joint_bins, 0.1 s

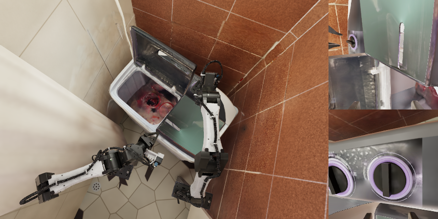R joints 15 124 118 -52 0 40, 528 -89 561, 50 13 -85, -33 -89 -33, 34. L joints -50 41 24 -13 -17 76, 216 48 559, 76 -45 -48, -45 18 -88, 47. Camera 131 -22 1392, 27 9 -96, 32 -95 0

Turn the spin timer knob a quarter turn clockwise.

128 128 128 128 128 128 89 128 128 128 128 128 128 127
